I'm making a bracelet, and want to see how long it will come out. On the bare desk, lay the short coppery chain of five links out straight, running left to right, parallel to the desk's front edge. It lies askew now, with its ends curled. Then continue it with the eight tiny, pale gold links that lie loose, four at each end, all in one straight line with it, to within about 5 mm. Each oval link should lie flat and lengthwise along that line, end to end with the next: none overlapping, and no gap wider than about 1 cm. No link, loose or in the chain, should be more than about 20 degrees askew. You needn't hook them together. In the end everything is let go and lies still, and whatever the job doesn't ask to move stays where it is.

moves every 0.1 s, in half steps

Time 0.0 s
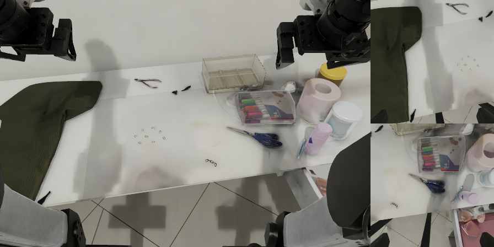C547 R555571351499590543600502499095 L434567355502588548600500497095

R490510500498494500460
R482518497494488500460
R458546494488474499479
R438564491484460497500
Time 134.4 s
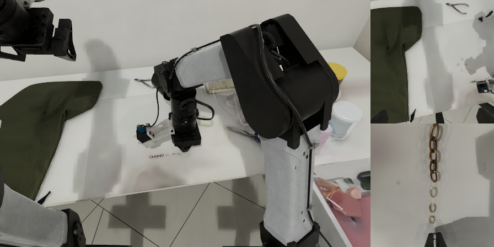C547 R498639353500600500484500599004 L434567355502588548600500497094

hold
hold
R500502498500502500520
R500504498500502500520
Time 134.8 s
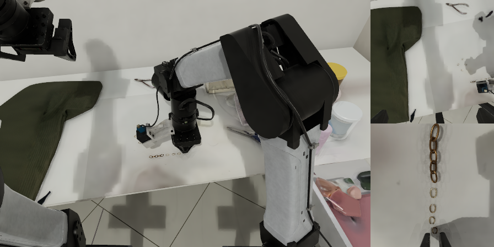C547 R498639353500600499484501599017 L434567355502588548600500497094

R500502498500502500512
R500498500
R500474502
R500452502500504500500
R502420502500522506500 L508510502496510500460
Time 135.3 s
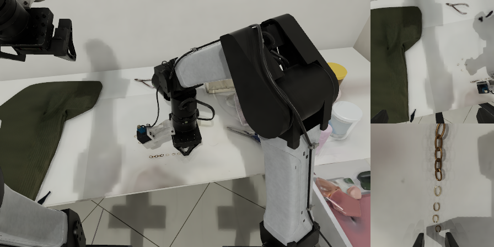C547 R499638353501600498485502599023 L434567355502588548600500497085

R504394504502540510500 L516520503494522500460
R516382501503560516500 L536550508486546501479
R526382495503574520500 L553580513480568503500
R549378490505582522500 L577616520474586507500
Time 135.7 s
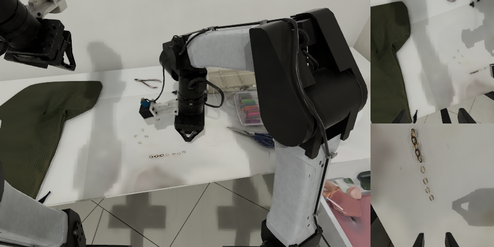C547 R502624354493600500512500599023 L438574355510591540597500477055

R563374489505584522500 L589636524476594509500
R579368488507586522500 L593644526481596511500
R587366488509586522500 L587644528485596513500
R599366487511584521500 L579642532489594516500
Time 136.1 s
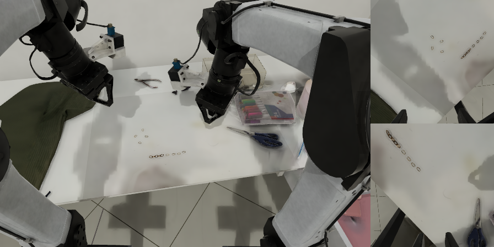C547 R516606354485598510554500584023 L453598358519597518575497434055

R605366485513584521500 L573644531491596516500
R615368483515582519500 L557642527495594520500
R621370482515580517500 L545638522497596522500
R615380481517578515500 L529616517499596524500
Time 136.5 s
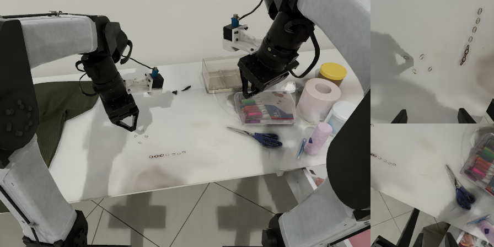C547 R537587353485596524585500553023 L464620361515599503537497407055

R607390479519578513500 L517598513501596524500
R587410478520576509500 L506570506501594524500
R573420481522574507500 L498550500501590526500
R551436488520560505500 L492544494499570522500
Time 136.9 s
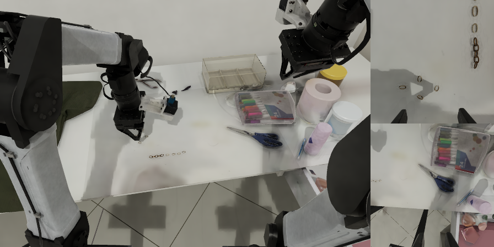C547 R551576351491593536599503517023 L467631364505600501494502400055

R540448492518550501500 L490544492497550516500
R526462497514532499500 L489540487496530510500
R516468499512520497500 L491536486494516508500
R512470499512512495500 L493526486492510506500
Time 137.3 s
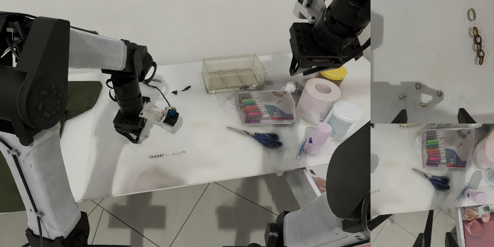C547 R554574351495592538600505503023 L466634365501600503479503402055

R510470500512508493500 L495520486492506504500
R510468500512506493500 L495518482490504504500
R510470500512506493500 L495516482490504504500
R506472500512504495500 L495516480490504504500
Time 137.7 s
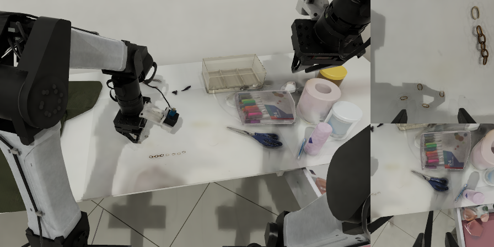C547 R555572351496591541600504501023 L466635365501600504478504403055

R504482500508504496500 L495516480490502504500
R504492504 L495514480490502504500
R502498506 L497510484492502504500
R502502506 L499504488
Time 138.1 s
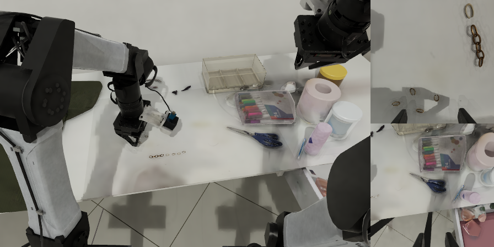C547 R555570350498590543600502499023 L465637363500600500477500403055

R500502506 L498500492
R500502504 L498500494
hold
hold
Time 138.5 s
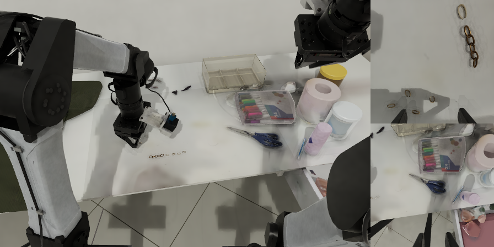C547 R555570351498590544600502499023 L465637362499600499476499403055

hold
hold
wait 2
L504504508504500498469
L507512514508498496469
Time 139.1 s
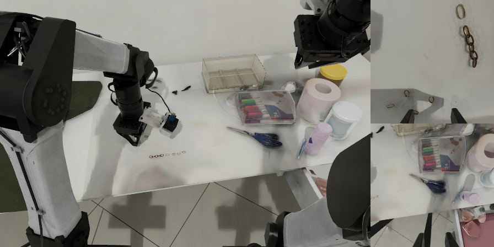C547 R555570351498590543600502499023 L465637362499600499476499403033

L507516512506498496483
L506518510506498498500
L506516506502498498500
L502518500500498500500
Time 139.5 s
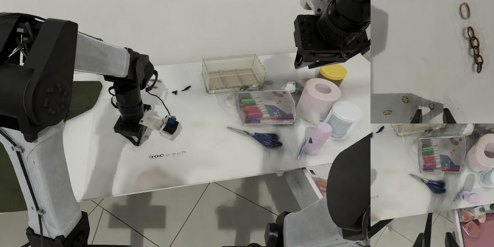C547 R555570351498590543600502499023 L465639362499600500476499403024

L504512500
L504508502
L504504506
L504504508
L504504508
L504504508
L504504506
L504504506
L504504504
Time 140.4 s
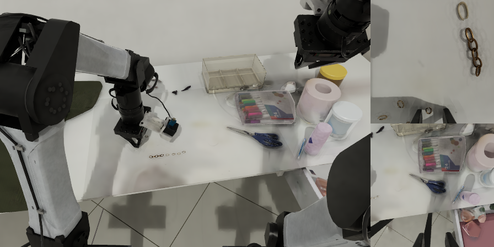C547 R555570351498590543600502499023 L465640362499600499476498403024

L504504504
L504504504
L502504504
L502502504
L502504504
L504502504
L504502504
L504502504
L502504504
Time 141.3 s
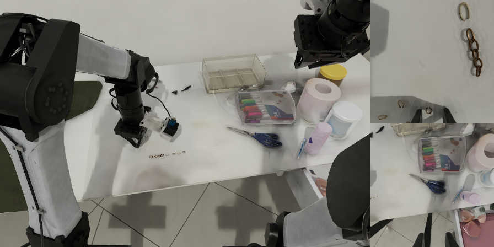C547 R555570351498590543600502499023 L465640362499600499477498403024

L502504504500502498482
L504504504500502498482
L502504498498502498492
L500502492
